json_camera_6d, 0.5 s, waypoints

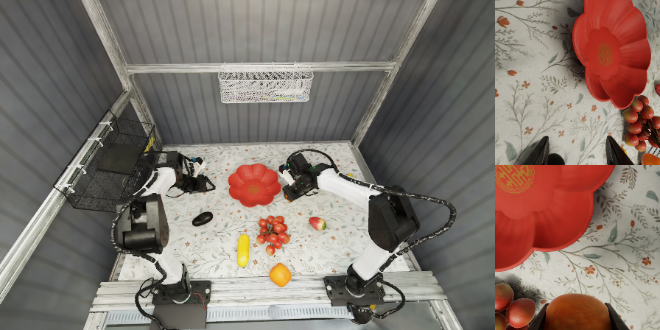R 186 126 892, -17 39 91, 85 -40 33, 46. L -166 99 880, 61 28 74, 79 -18 -59, 47. Camera 860, -1 -65 -76
{"right": {"position": [0.186, 0.126, 0.892], "rotation": [-0.495, -0.828, 0.264, 0.853, -0.405, 0.331], "gripper": 0.046}, "left": {"position": [-0.166, 0.099, 0.880], "rotation": [0.035, -0.943, 0.330, 0.789, -0.176, -0.588], "gripper": 0.047}}

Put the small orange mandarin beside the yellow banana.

{"right": {"position": [0.019, 0.194, 0.836], "rotation": [-0.737, -0.666, 0.119, 0.622, -0.598, 0.506], "gripper": 0.040}, "left": {"position": [-0.166, 0.099, 0.880], "rotation": [0.035, -0.943, 0.331, 0.789, -0.177, -0.588], "gripper": 0.047}}
